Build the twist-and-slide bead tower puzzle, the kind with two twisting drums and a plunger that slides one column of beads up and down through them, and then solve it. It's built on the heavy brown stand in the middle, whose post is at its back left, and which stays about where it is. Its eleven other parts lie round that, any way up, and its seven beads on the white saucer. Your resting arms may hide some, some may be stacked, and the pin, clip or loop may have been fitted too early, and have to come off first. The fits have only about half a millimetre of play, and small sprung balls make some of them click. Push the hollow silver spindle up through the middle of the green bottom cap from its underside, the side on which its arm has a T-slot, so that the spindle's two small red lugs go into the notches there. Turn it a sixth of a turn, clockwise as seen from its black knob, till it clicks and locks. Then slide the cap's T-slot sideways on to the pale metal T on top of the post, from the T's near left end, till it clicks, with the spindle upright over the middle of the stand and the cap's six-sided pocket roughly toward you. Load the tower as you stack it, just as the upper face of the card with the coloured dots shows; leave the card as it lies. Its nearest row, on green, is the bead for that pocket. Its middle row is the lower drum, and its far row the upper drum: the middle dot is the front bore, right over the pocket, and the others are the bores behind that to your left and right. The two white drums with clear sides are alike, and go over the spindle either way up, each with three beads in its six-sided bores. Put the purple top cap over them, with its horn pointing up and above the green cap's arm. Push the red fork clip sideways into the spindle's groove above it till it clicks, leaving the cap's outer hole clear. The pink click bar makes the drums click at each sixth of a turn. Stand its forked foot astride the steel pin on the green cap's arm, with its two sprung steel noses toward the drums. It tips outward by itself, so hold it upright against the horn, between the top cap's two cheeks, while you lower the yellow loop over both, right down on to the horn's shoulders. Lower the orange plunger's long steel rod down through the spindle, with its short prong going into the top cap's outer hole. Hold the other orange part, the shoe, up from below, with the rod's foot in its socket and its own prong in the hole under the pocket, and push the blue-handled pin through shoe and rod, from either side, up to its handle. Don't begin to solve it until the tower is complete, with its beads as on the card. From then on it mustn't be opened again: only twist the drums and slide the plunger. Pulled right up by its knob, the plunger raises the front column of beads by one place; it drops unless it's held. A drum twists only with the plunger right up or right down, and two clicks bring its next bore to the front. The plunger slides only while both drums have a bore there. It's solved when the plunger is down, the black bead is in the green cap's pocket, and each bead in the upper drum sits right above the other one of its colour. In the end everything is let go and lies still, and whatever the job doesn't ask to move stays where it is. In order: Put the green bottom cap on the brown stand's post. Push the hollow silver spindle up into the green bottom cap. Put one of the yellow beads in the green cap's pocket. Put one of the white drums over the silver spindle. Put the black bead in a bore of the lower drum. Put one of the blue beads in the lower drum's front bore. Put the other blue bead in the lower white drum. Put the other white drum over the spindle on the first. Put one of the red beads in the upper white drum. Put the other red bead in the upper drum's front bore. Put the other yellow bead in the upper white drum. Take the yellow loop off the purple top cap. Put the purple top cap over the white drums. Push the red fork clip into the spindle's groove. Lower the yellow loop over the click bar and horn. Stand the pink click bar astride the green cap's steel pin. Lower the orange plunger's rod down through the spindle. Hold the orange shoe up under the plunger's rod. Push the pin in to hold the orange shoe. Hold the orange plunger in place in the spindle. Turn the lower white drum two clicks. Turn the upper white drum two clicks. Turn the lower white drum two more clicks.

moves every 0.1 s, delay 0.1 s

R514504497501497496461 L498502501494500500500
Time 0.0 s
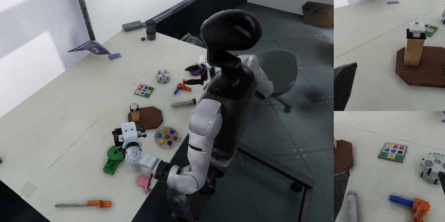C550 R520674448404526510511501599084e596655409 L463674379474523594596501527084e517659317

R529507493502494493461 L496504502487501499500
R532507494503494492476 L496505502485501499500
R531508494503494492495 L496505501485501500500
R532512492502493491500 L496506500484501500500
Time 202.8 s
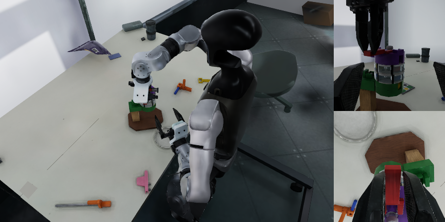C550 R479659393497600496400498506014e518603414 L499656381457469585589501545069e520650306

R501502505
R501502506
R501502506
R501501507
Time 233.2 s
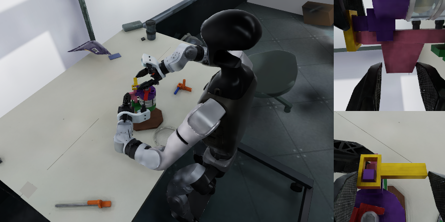C550 R470654414413548486485501599064e545641441 L463664406497502600493600498032e493652331

R500507500
R500506500
R500506500
R500507500
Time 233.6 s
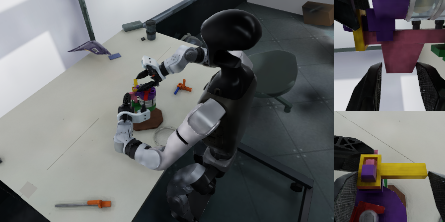C550 R470656414413548486485501599064e546642441 L463664406497502600493600498032e493652331

R500505500
R500503500
hold
hold
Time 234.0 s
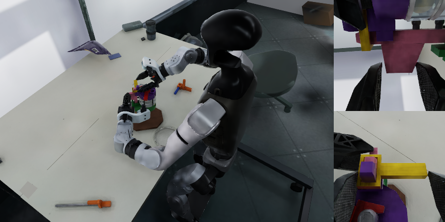C550 R469657414413548486485501599064e546643441 L463664406497502600493600498032e493652331

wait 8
R500501500500500500514
R500501501500500500512
R500500501500500500508
hold
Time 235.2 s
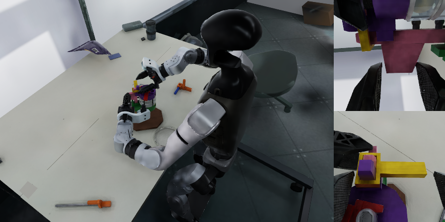C550 R469658414413548486485501599075e546643441 L463664406497502600493600498032e493652331

hold
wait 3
R508491502
R516484503
R524477501 L500500500500500500514
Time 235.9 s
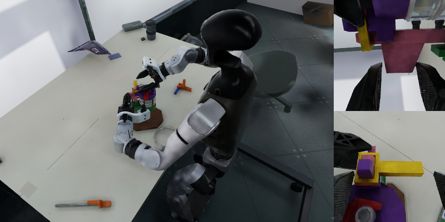C550 R471656415413548487485500599075e547642441 L463664406497502600493600498032e493652331

R526476500 L500500500500500500512
R518484499 L500499500500500500508
R509494497 L499496500
R502500498 L499496495
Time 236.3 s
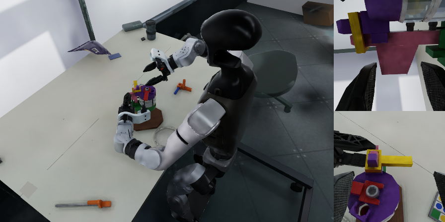C550 R478649415413547486485500599075e551639444 L463666406497504600493600496043e493652331

L499496490
L500496479
L499496470
L499493469506495496492
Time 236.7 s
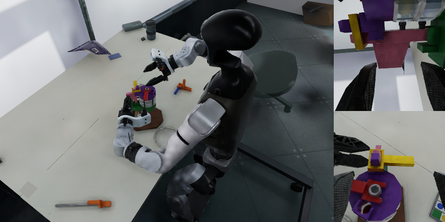C550 R478649415413547486484501599075e551639444 L464667401498507600494600493043e494652328

L498491473510490492492
L498492475512487489495
L495492476512485488500
L494493476512484487500
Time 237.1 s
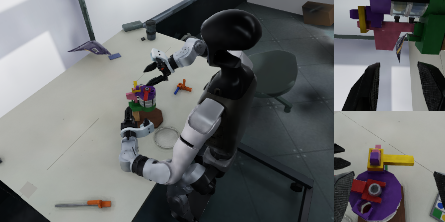C550 R478649415413548486484501599075e551639444 L466669390488501599507600500036e501653320

L494495475512484487500
Re498505497 L494496474512484487500
Re498505497 L495498474511484487500
L495499473511484487500
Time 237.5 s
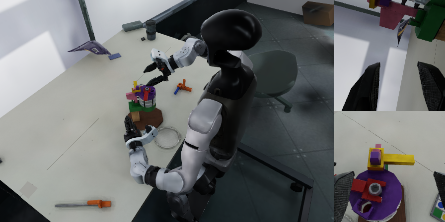C550 R478649415413548485484502599075e551639444 L466670382470494595524596513036e510655315

L494500473511484487500
L495502472511484487500
L495503471511484487500
L495504470511484486500
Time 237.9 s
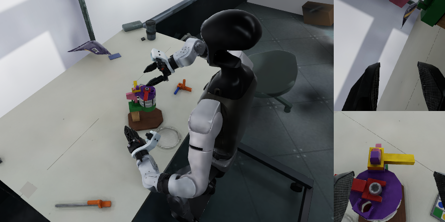C550 R478649415414548485484502599075e551640444 L466672373452491587536588529036e518656312

L496506470511484486500
L496508469510483486500
L496509469509483486500
L496510468509483485500
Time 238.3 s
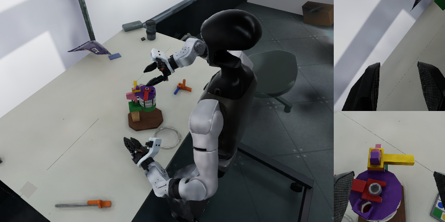C550 R478649415413548486484501599075e551640444 L465674363436491576544577546036e525655310

L497510469509484485500
L498511469510484485500
L498511469510484485500
L498512469509484485500
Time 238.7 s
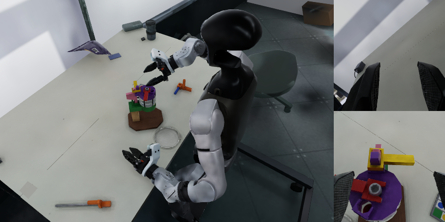C550 R478649415413548486484501599075e551640444 L464677354422496562547563562036e531654309

Re498505497 L499513469509484484500
Re498505497 L499514470509484484500
L499514470509484484500
L499514470509484484500
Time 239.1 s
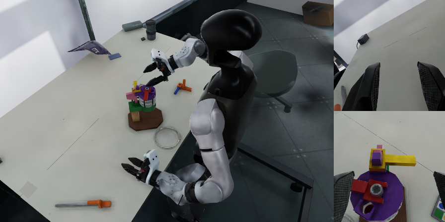C550 R478649415413548485484501599075e550641443 L463681344412505547544546577036e536653308

L499514470509485484500
L499514471509484484500
L499514470508484484500
L498513470508484484500
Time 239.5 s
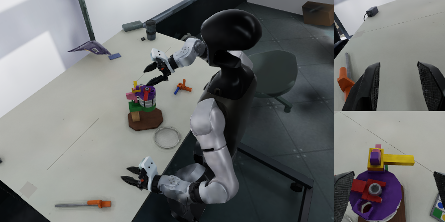C550 R478649415413548486484501599075e550641443 L462685335407517533536529589036e538651307

L498513470508485484500
L498513471508485484500
L499512472507485484500
L500509480504489488500
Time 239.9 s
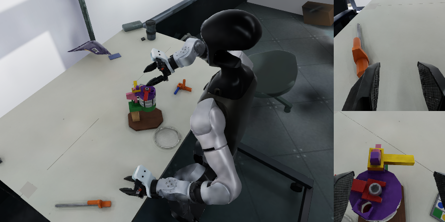C550 R478649415413548486484501599075e550641443 L461688327407529521526515595036e539649306

L500507481503490490500
L500507481503490490500
L500507481503490490500
L501505485502493492500
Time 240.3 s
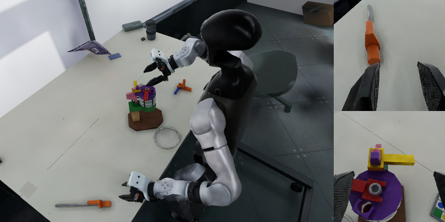C550 R478649415413548486484501599075e550641443 L459691321409541511514504599036e538647304

L502504487501494493500
Re498505497 L501504487501494494500
Re498505497 L501504486501493493500
L500504485501493493500
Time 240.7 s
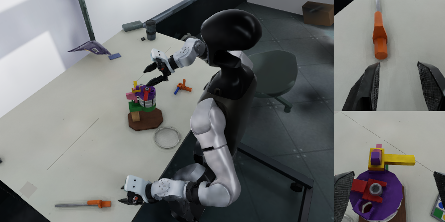C550 R478649415413548485484502599075e550642443 L459692318412547507508499600036e537645303

L500503486501493493500
L501503488500495495500
L501501492499497497500
L501500494
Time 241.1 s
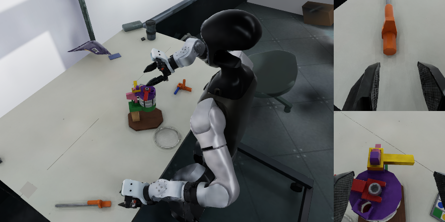C550 R478649415413548486484501599075e550642442 L458693315415552504501495600036e536645302

L501500494
L501500494
L501500494
L501500495
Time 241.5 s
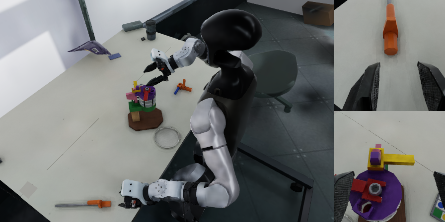C550 R478649415413548486484501599075e550643442 L458693315415553503501496600036e536645302

L502500496
L501500498
hold
hold
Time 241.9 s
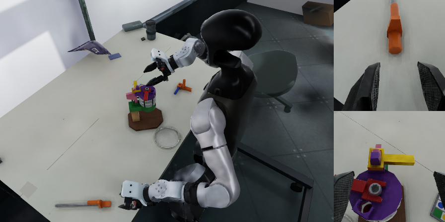C550 R478649415413548486484501599075e550643442 L459693314415553502500497600036e536645302

hold
L488507500499500500500
L478513499498499500500
L482514498
L487515496498499498500
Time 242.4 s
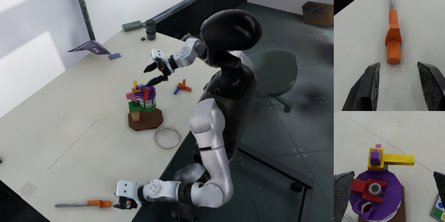C550 R478649415413548486484501599075e550643442 L453695314415552500499497600036e532647303

L487514498
L484513499
L489510498498500498500
L492508498
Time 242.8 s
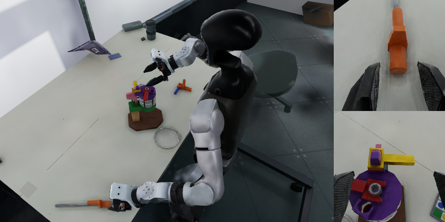C550 R478649415413548486484501599075e550643442 L449698313415553499498498600036e527650305

L493507500
L492506501
L492506501
L493506501
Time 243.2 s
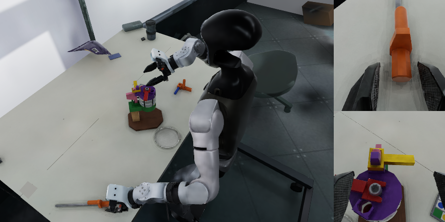C550 R478649415413548486484501599075e550643442 L446701313416554498497499600036e524652307

L492505501
L494504501
L496502501
L498501501
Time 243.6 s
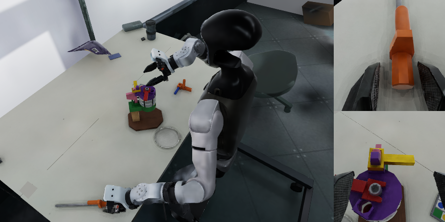C550 R478649415413548486484501599075e550643442 L444703313416555498497500600036e522653308

L498500503
L497499503
L498499503500501502472
L499499502500501501472
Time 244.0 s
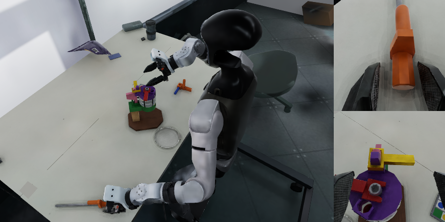C550 R478649415413548486484501599075e550643442 L443703313416555498498500600029e522653308

L499499501500501501485
L499500501500500500489
L499500501500500500489
L500500500500500500489
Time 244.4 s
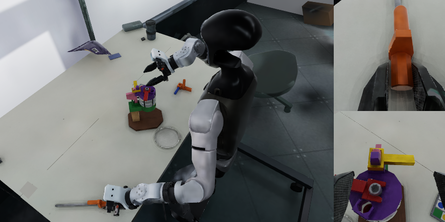C550 R478649415413548486484501599075e550643442 L443703313416554499498500600019e522653308

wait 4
R503488505497497507500 L499483501500501501490
R506476510495495515500 L498467503
R507474511495494519500 L490464517504505502490
R505478510496495519500 L482470531507508504490
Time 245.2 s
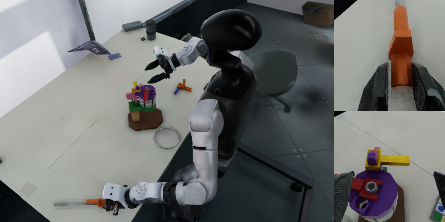C550 R480647417411543482482504598075e554643443 L444699312416555499500502600019e522650306

R505484509497496517500 L480477534508509504490
R503488506499497512500 L487484523506507503490
R505491506499497513500 L488484524505507503490
R507496507499497514500 L487481528506509504490
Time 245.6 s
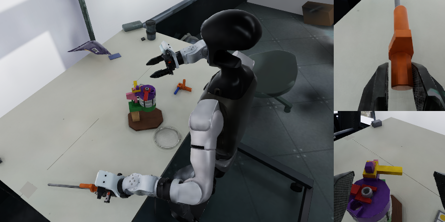C550 R482643421406524476477506597075e564647441 L438690323415551511510495599019e518648305

R509499510498497516500 L483475535507511505490
R505495507499498512500 L489483525505508503490
R506498507499498512500 L491482525505508503490
R508502507499497513500 L490479529505509504490
